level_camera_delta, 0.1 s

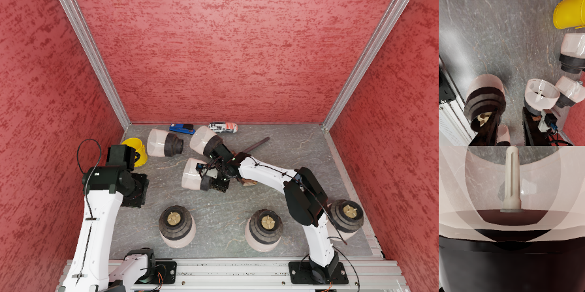R -3 824 466, -31 92 24, 23 -17 96, 76. L -253 657 316, -1 95 31, 8 -31 95, 32. Camera 882, 1 78 62, 100 -1 0

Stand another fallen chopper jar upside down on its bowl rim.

R503470499500500499482 L500500500500500500499
